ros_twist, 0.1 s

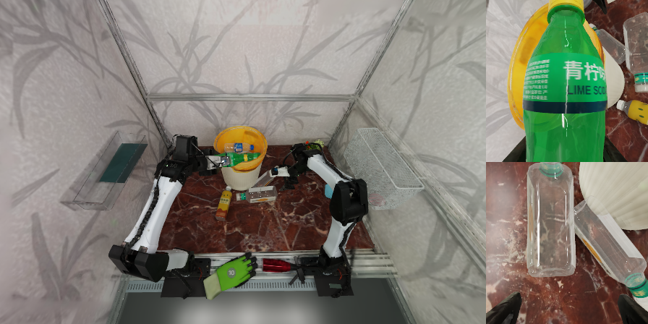R 374 -140 124, 4 49 -87, 99 10 10, 87. L 340 160 336, 61 -53 -59, -74 -11 -66, 53. Camera -122 68 888, 64 -1 -77, -1 -100 1

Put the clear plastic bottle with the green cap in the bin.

right_twist: {linear: {x: -0.001, y: 0.000, z: -0.009}, angular: {x: 0.00, y: 0.04, z: 0.01}}
right_gripper: {position: 0.086}
left_twist: {linear: {x: 0.014, y: 0.011, z: 0.004}, angular: {x: 0.04, y: -0.05, z: 0.05}}
left_gripper: {position: 0.048}
